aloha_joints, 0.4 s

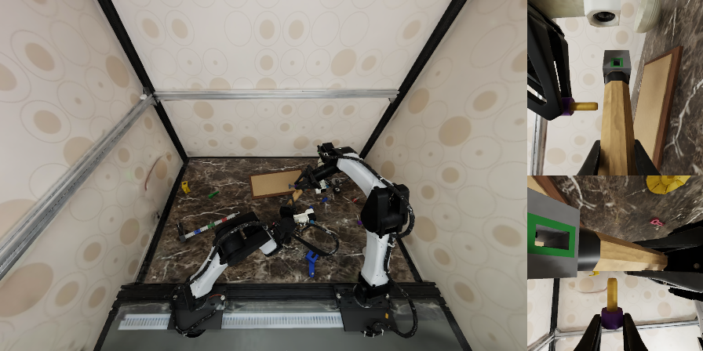R joints 12 121 109 -71 -49 104, 396 -93 178, -7 76 -64, -100 -4 7, 17. L joints -59 129 54 73 -44 77, 357 -68 111, 96 -27 -2, -8 -20 -98, 28. Camera -55 64 799, 63 -1 -77, -1 -100 0
[-1.028, 2.252, 0.934, 1.278, -0.763, 1.340, 0.29, 0.202, 2.115, 1.900, -1.237, -0.857, 1.812, 0.18]

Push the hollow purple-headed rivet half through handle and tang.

[-1.028, 2.252, 0.934, 1.278, -0.763, 1.340, 0.00, 0.194, 2.117, 1.863, -1.211, -0.869, 1.800, 0.00]
